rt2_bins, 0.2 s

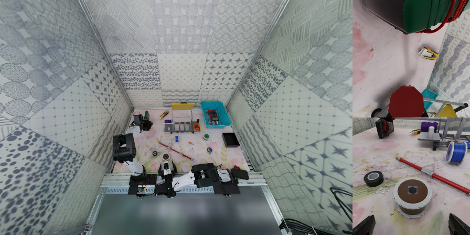R 97 131 47, 94 20 -29, 21 -98 1, 88. L 454 296 101, 66 -35 -67, 71 0 70, 18. Camera -113 57 887, 63 -1 -77, -1 -100 0

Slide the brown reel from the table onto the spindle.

0 141 130 122 128 128 127 11 128 128 128 128 128 128 245
